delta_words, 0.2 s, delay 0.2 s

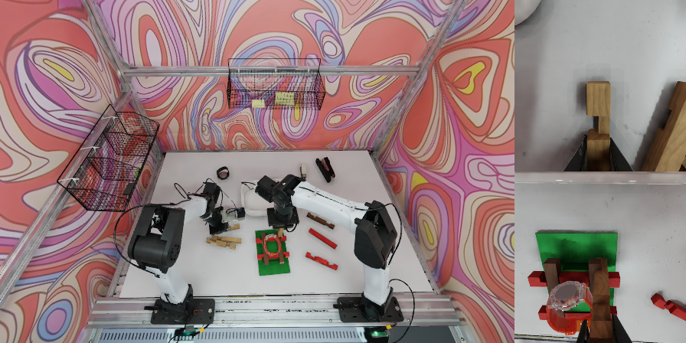R 87 767 371, 0 100 0, 100 0 9, 16. L -130 869 417, 33 94 7, 20 1 -98, 15. Camera 885, 0 77 64, 100 0 0

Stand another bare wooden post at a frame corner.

R right 1 near 12 close 16 L right 0 tipaway 0 close 15
